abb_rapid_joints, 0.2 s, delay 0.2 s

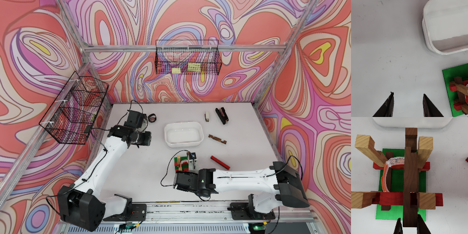R joints 80 91 61 -49 33 70, 147 -20 115, 57 7 -82, 11 -99 0, 15. L joints -16 74 68 -56 3 -10, 295 212 204, 44 -17 -88, -15 -98 12, 33. Camera -121 64 885, 64 0 -77, -1 -100 0
T_ROB_R: MoveAbsJ [79.7,90.9,61.4,-48.9,33.3,70.2], vmax, fine, tool0;
T_ROB_R: g_MoveTo 15.2;
T_ROB_L: MoveAbsJ [-15.7,73.6,68.1,-56.4,2.9,-9.7], vmax, fine, tool0;
T_ROB_L: g_MoveTo 33.3;

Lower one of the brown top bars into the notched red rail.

T_ROB_R: MoveAbsJ [79.6,90.4,60.9,-49.2,33.4,70.5], vmax, fine, tool0;
T_ROB_R: g_MoveTo 0.0;
T_ROB_L: g_MoveTo 33.6;
